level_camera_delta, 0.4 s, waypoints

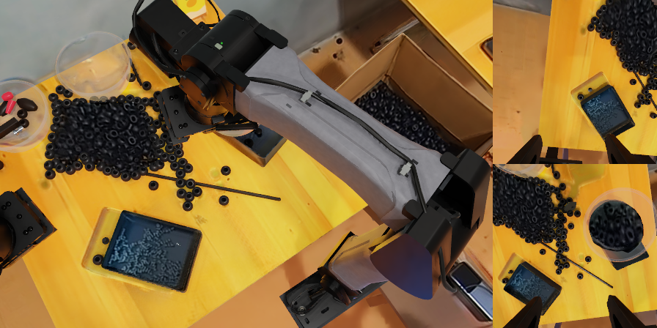R -64 587 299, -17 95 25, 93 7 35, 67. L -301 588 123, -13 96 24, 74 -7 67, 63. Camera 810, 0 93 36, 100 0 0

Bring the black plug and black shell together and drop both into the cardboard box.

R455549491492522496491 L514548518492480491489
